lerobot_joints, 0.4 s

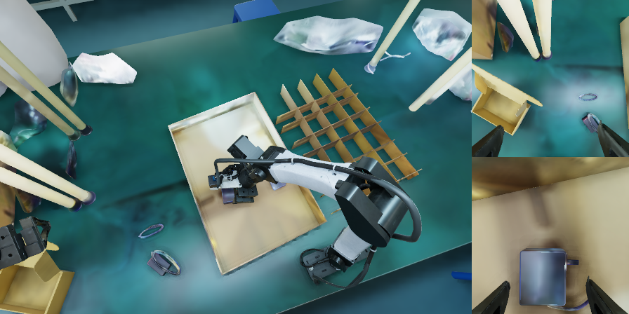R joints 27 101 59 -31 -19 -49, 297 -93 47, 10 43 -90, 98 -19 2, 78. L joints 13 77 99 -84 7 11, 277 352 321, 49 -1 -87, 0 -100 1, 92. Camera 68 -15 819, 39 -15 -91, -36 -93 0
{"right_j1.pos": 27.1, "right_j2.pos": 101.4, "right_j3.pos": 59.4, "right_j4.pos": -30.9, "right_j5.pos": -19.4, "right_j6.pos": -48.9, "right_grip.pos": 85, "left_j1.pos": 12.6, "left_j2.pos": 77.2, "left_j3.pos": 99.1, "left_j4.pos": -83.8, "left_j5.pos": 7.3, "left_j6.pos": 11.1, "left_grip.pos": 100}

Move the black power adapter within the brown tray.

{"right_j1.pos": 27.8, "right_j2.pos": 104.5, "right_j3.pos": 57.5, "right_j4.pos": -27.5, "right_j5.pos": -18.7, "right_j6.pos": -47.6, "right_grip.pos": 85, "left_j1.pos": 12.6, "left_j2.pos": 77.2, "left_j3.pos": 99.1, "left_j4.pos": -83.8, "left_j5.pos": 7.3, "left_j6.pos": 11.1, "left_grip.pos": 100}
